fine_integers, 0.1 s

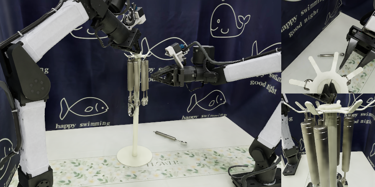R 233 -42 335, 4 100 -4, 100 -5 -4, 25. L 242 24 429, 47 -65 -60, -81 -58 0, 0. Camera -523 178 550, 92 -20 -33, -21 -98 1
23279,-4235,33497,-12915,-11873,-11932,2550,24176,2383,42909,22191,-11365,11141,0

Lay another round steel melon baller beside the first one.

23125,-4228,35624,-12552,-11906,-12312,2486,24267,2309,42630,22355,-11429,10905,0
